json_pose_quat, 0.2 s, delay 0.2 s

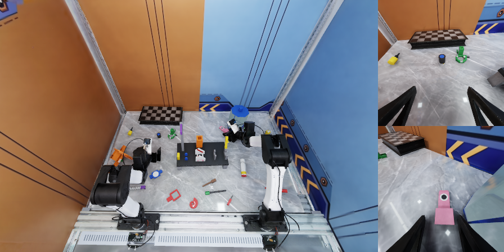R 548 -204 17, 64 57 -51, 66 -75 0, 58. L 378 288 73, 91 -10 -39, -12 -99 -2, 93. Camera -131 52 897, 64 1 -77, 1 -100 -1
{"right": {"position": [0.548, -0.204, 0.017], "rotation": [0.178, -0.812, -0.307, -0.464], "gripper": 0.058}, "left": {"position": [0.378, 0.288, 0.073], "rotation": [0.026, 0.832, -0.057, 0.551], "gripper": 0.093}}

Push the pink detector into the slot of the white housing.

{"right": {"position": [0.553, -0.207, 0.018], "rotation": [0.172, -0.816, -0.296, -0.466]}}
